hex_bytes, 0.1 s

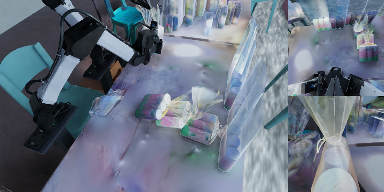R 25 525 846, 32 19 93, 94 7 -34, 38. L -7 290 696, 62 69 -39, -52 -1 -85, 0. Camera 606, -6 75 66, 100 8 0

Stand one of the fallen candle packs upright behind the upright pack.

7E07F182A80A7FB7F8FFF800800800800800800FFF
